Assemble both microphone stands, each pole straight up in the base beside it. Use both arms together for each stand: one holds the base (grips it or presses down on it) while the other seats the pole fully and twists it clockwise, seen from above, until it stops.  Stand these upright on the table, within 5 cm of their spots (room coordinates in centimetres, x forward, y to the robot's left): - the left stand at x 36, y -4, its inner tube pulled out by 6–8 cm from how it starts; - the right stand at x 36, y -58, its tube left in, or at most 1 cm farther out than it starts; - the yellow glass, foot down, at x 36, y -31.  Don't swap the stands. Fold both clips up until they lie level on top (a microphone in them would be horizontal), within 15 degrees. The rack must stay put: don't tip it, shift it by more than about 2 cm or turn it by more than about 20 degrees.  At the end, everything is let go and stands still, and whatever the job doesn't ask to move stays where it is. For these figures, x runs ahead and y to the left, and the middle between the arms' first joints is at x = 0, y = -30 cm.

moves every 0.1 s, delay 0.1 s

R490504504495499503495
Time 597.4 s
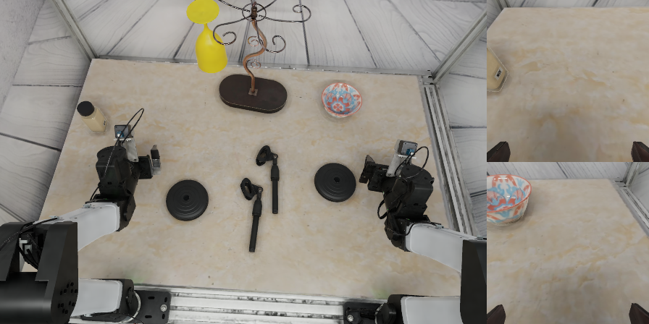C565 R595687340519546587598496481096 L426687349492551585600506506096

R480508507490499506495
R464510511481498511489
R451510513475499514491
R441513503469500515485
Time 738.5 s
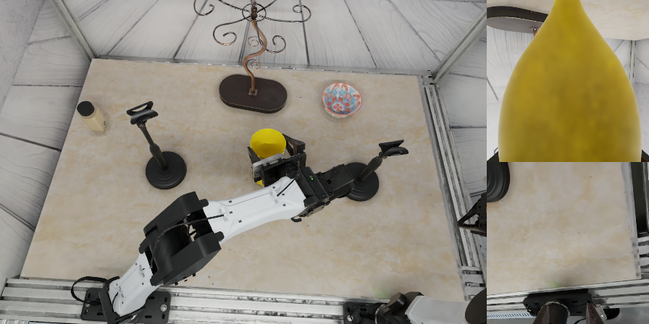C565 R616662288479598504590520462029 L513663339463527589408499462083

L497514498504499504500
L497513498504499504500
L497515497504500504500
L497514497502500504500
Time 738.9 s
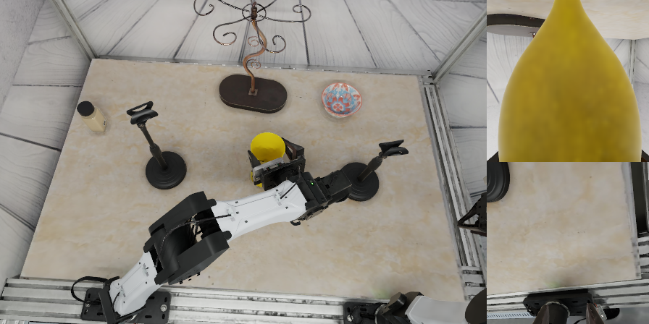C565 R616662288479598504590520462029 L513666339462524589408499461083

L496514496501500504500
L496514497498500504500
L496514497498500504500
L496514497498500504500
L496513497498500504500
L496514497498500504500
L496513497498500504500
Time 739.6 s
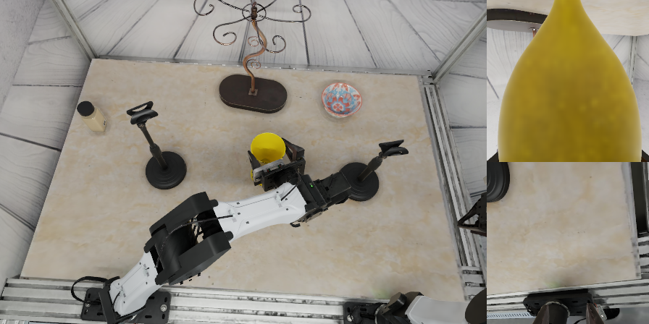C565 R616662288479598504590520462029 L513667339462522590408499461083

L496513497498500504500
L496513497498500504500
L496513497498500504500
L496514497498500504500
L496513498497500504500
L497513498496500503500
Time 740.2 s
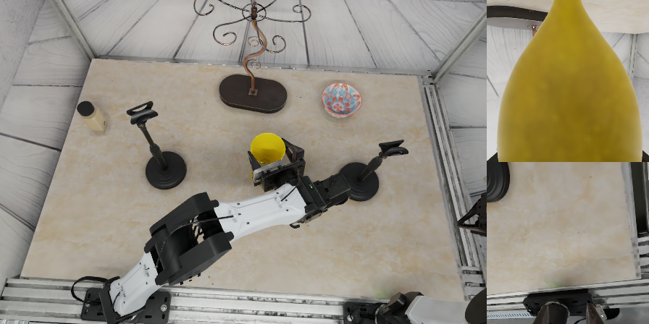C565 R616662288479598504590520462029 L513666339462519590408500461083

L498513498496500503500
L498513498496500503500
L498507499498500502500
L498500499500500501500
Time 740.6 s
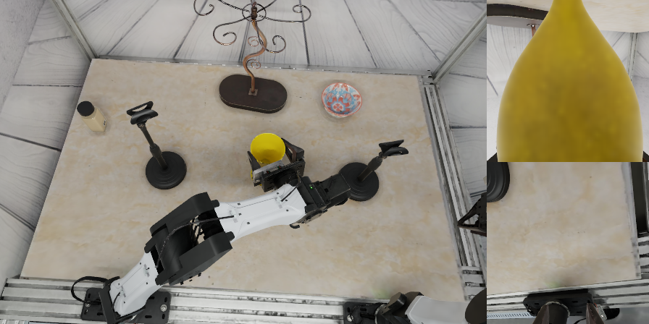C565 R616662288479598504590520462029 L513666339462519590408500461083

L499494499502500501500
L499489499504499501500
L499489499503499501514
L499489499503499500513
L500489500503500500509
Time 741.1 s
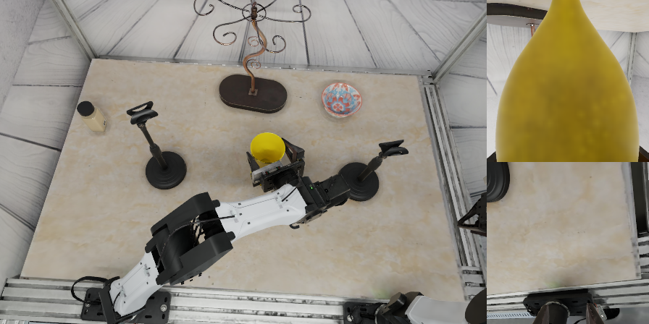C565 R616662288479598504590520462029 L513667339461518590408500460095

L501486500504500500500
L501486500504500500500
L500486500503500500500
L501472498503500501500
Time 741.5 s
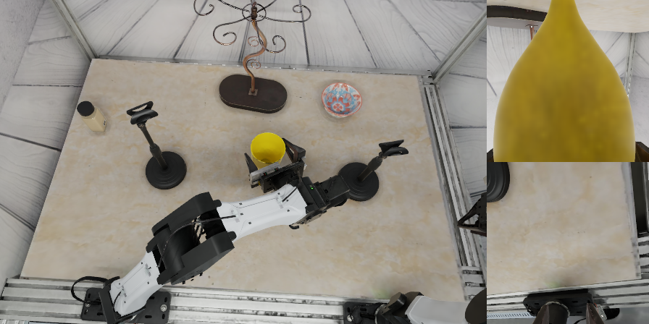C565 R616662288479598504590520462029 L513667339461518590408500460095

L502459496503500501500
L503445495503500500500
L502438493504500500500
L500431489503500501500
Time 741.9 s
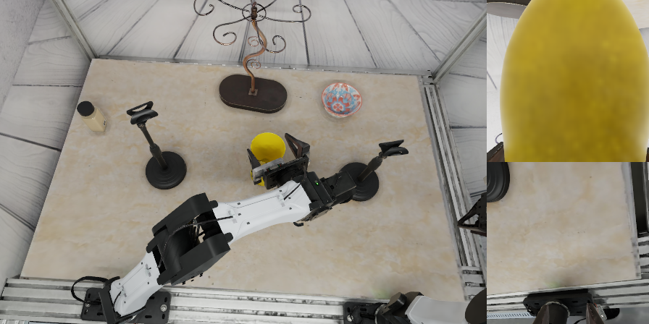C565 R616662288479598504590520462029 L515658339461518590408502460095

L499424486502500503500
L498427485502500504500
L495437485501500506500
L491461488500500509500
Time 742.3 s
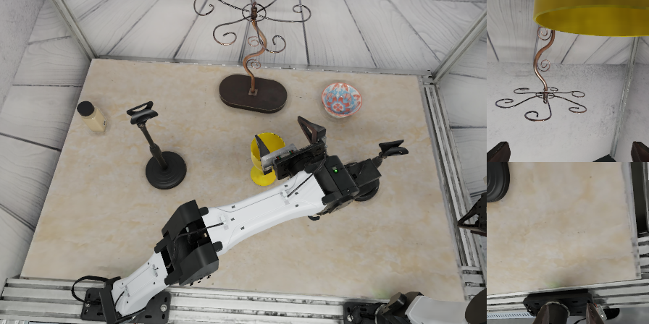C565 R616662288479598504590520462029 L518639336463518591408508461095

L491477492500499509500
L493486496501499507500
L495486497502499505500
L496487497502499503500
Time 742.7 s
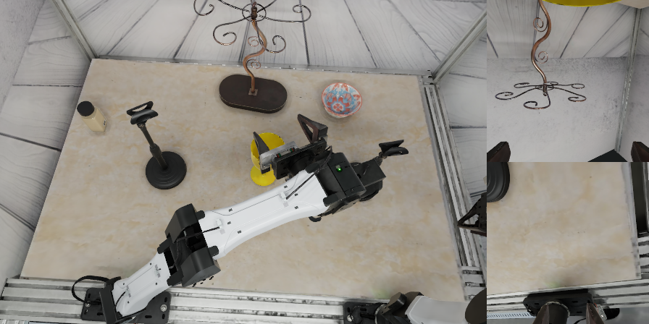C565 R616662288479598504590520462029 L517634335462518591408503461095

L497487497502499503500
L497489498502499503500
L497490498502499503500
L497490498502498502500
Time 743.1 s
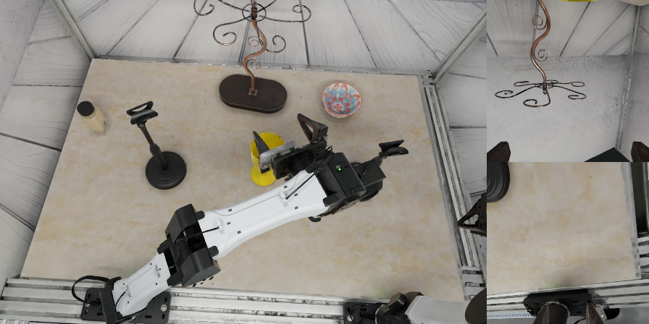C565 R616662288479598504590520462029 L516634334462517591408503461095

L497490498
L497490498
L497491498
L497491498
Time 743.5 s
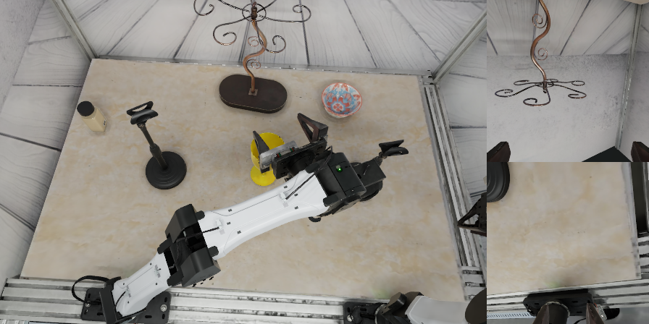C565 R616662288479598504590520462029 L516633334462516591408503462095

L497493498
L497494498
L497496498
L497496498
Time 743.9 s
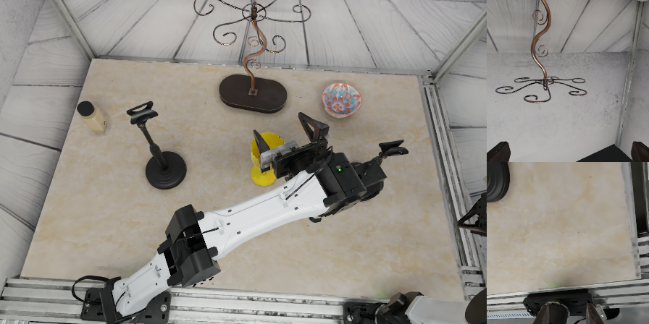C565 R616662288479598504590520462029 L517632334463515592408503462095

L497496498
L497496498
L497497498
L497497498
L497498498499498502500
L497498498499498502500
L497498498499498502500
L497498498499498502500
L497498498499498502500
L497498498499498502500
L497498498499498502500
L497498498499498502500
L497499498499498503500
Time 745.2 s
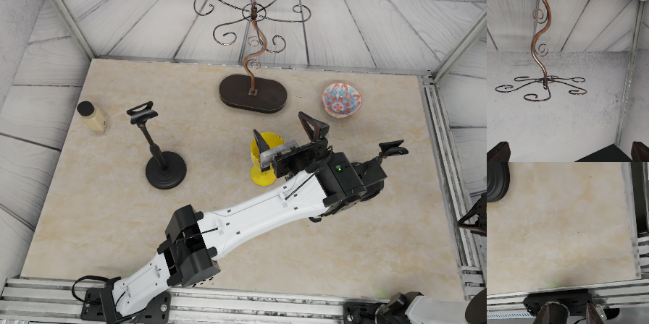C565 R616662288479598504590520462029 L517632334463515592408503462095

L497500498499498503500
L498500498498498503500
L498501498498498503500
L498501499498498503500
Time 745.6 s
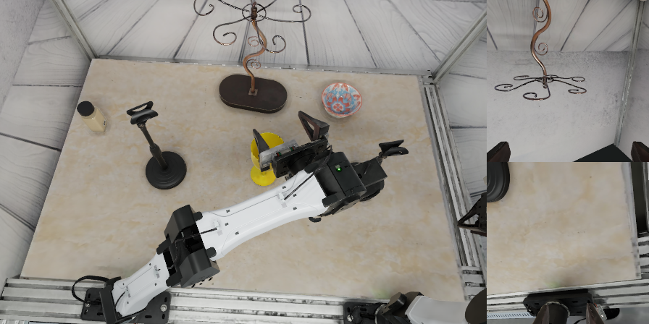C565 R616662288479598504590520462029 L516631334463515592408504462095

L498501499498498503500
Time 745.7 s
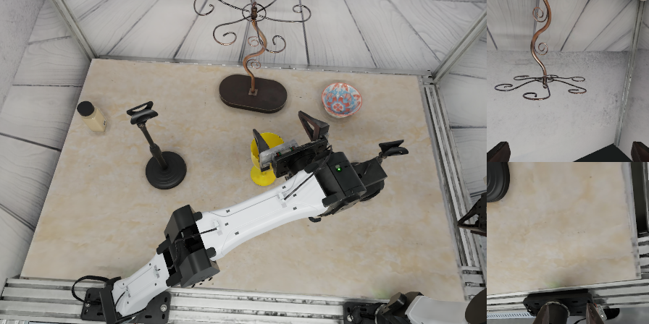C565 R616662288479598504590520462029 L516631334463515592408504462095

done
